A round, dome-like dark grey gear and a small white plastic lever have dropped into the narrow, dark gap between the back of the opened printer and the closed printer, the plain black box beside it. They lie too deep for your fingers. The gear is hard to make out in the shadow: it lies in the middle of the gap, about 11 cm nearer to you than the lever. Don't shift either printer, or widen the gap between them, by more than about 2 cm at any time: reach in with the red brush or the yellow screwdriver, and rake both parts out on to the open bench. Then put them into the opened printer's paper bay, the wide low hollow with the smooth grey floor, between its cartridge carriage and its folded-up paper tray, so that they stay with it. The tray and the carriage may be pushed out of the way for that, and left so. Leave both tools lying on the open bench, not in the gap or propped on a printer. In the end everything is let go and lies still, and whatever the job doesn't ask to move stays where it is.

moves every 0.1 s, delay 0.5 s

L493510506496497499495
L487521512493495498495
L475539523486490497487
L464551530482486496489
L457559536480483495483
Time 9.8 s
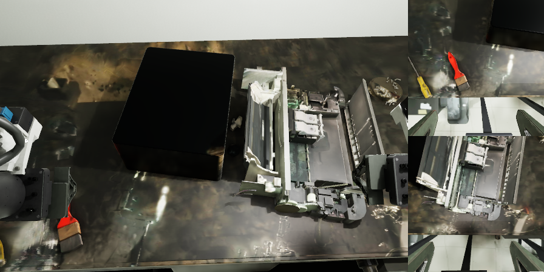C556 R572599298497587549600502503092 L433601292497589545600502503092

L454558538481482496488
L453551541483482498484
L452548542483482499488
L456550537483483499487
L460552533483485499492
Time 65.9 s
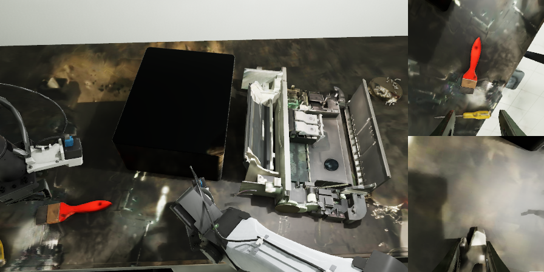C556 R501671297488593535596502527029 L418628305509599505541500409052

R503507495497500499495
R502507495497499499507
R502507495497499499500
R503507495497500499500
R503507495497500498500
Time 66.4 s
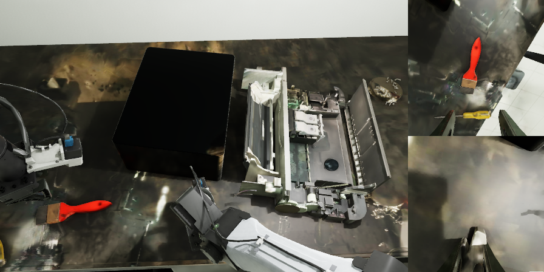C556 R501671297488593535596502527025 L418628305509599505541500409052

R503507495497500498500
R502507495
R502507495497500499500
R502507495497499499500
R504496495497499499500
R506484495497500499500
R508458496
R506433500
R501409512506499507500
R500395521510500510500
R518405527509502509500
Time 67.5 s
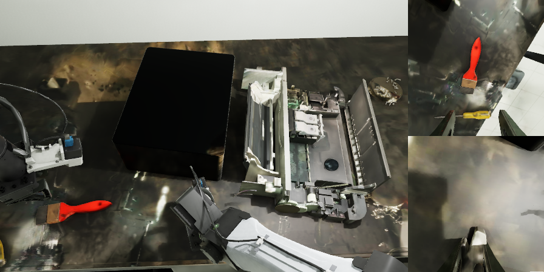C556 R502671296491594533596500527025 L418628305509599505541500409052

R532418532509503508500
R549438538508505506500
R557452541509505505500
R563463543508505504500
R564467542508504503500
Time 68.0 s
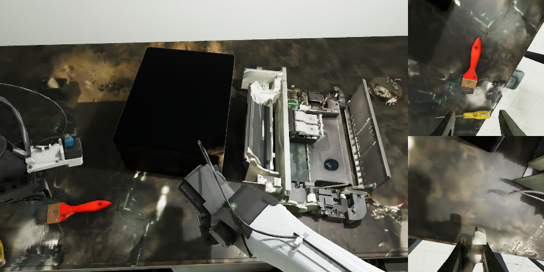C556 R510649295496596527597497524025 L418628305509599505541500409052

R563469543508504503500
R563474544508503502500
R564479546506504501500
R564480547506504501500
R564479547507504501500
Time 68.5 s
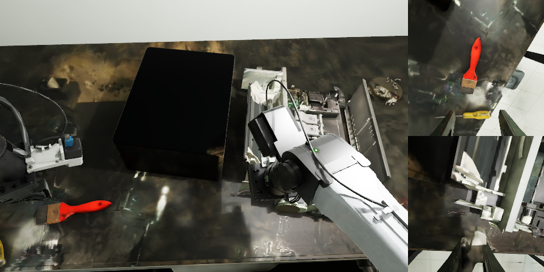C556 R539633312499595532600499506025 L418628305509599505541500409052

R564479546507504501500
R556492546505503501500
R549504546504502501500
R531524540501500501500
R518535535500498501500
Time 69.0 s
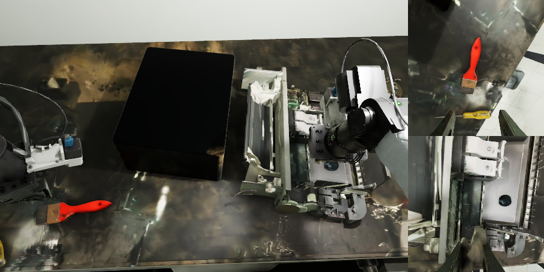C556 R567630329503593536600500492025 L418628305509599505541500409052

R507536529501497501500
R503534525502497501500
R501529518502498501500
R499531509
R498533504
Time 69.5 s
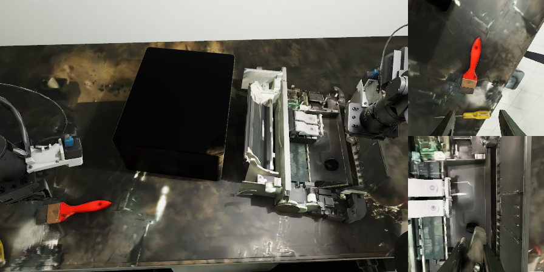C556 R591640346505594534599501483025 L418628305509599505541500409052

R498533502
R498528502
R497524501
R498516502
R498511502
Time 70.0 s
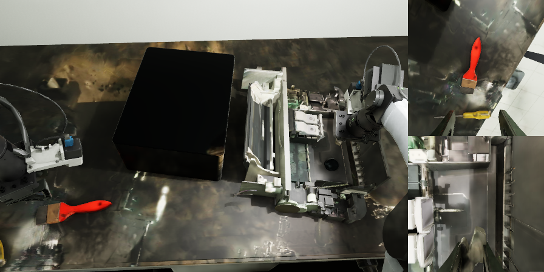C556 R593656353505594535599500484025 L418628305509599505541500409052

R498504503
R498501503
R498499503
R498499503
R498499503
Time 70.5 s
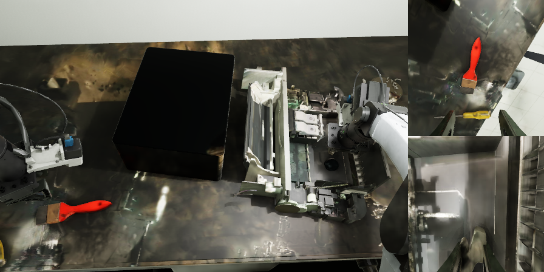C556 R593666352505594534599501485025 L418628305509599505541500409052

R498499503
R498499503
R498499503
R498499503500499501514
R498499503500499501513
R499499503500499500507
R503500503
R503500503
R503499503
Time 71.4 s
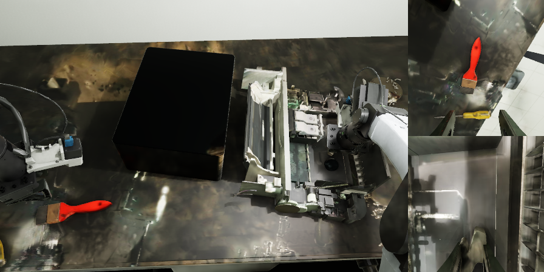C556 R592667352504594534599501485027 L418628305509599505541500409052

R503491501501500498500
R503482500502500498500
R503462496504500498500
R503442493507500498500
R504420493510501497500
R504405497515501496500
R501401494516500496505
R500402489515500496505
R498410475513500497514
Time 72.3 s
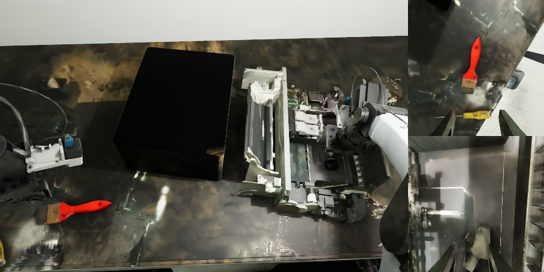C556 R591665350501595531599503486037 L418628305509599505541500409052

R497416467512500497512
R495429463510500498514
R494443463507499499509
R494462471504499499508
R495473478503499499500
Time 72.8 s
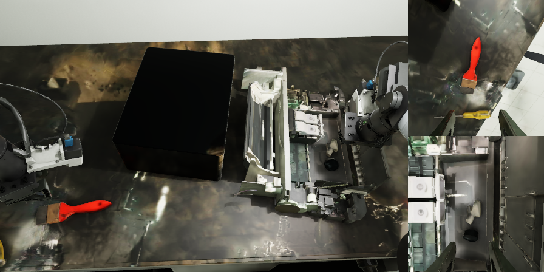C556 R591638343503592538599503485047 L418628305509599505541500409052

R496481486503499500500
R497483491503499500500
R498484493504500499500
R497483494504500499500
R497483494504500499500
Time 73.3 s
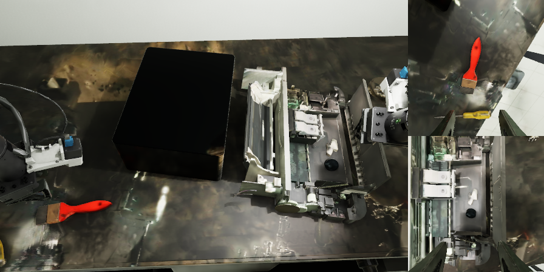C556 R590620331505590544599502485064 L418628305509599505541500409052

R497482495504500499500
R497482495504500499500
R497482495504500499500
R498482495504500499500
R498482495504500499500
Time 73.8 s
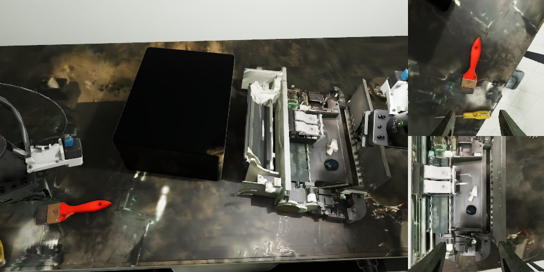C556 R590621330504590543599502485064 L418628305509599505541500409052

R498483497504500499500
R498485498504500499500
R498486498504500499500
R498486498504500499500
R498486498504500499500
R499486498504500499500
R498487498504500499500
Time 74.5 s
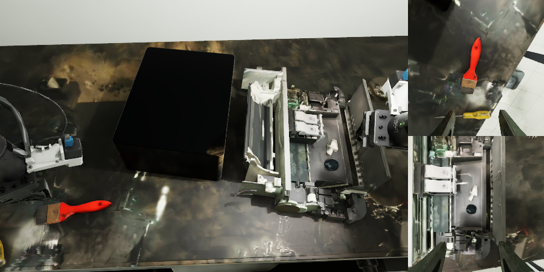C556 R590620329504590543599502485064 L418628305509599505541500409052

R498488499503500499500
R499492499
R499493500
R499493500
R499493500
R499493500
R499493500
R499493500
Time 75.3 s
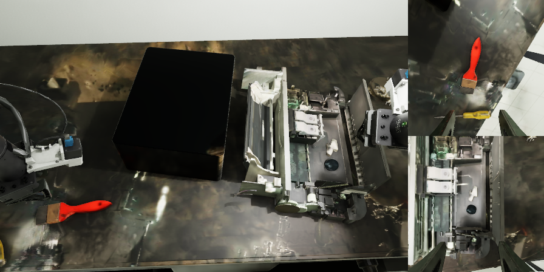C556 R590618329505589545599502485064 L418628305509599505541500409052

R499493500
R499494500
R500496500
R500497501
R500497501
R500497501
R501497501
R501497501
R500497501
R500497501
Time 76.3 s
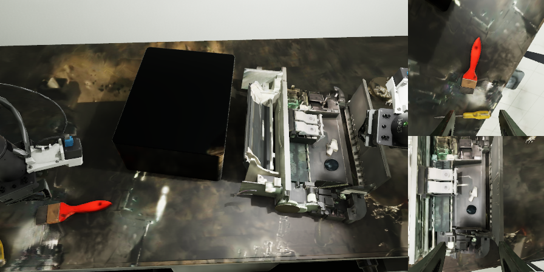C556 R590617328505589546599502485064 L418628305509599505541500409052

done
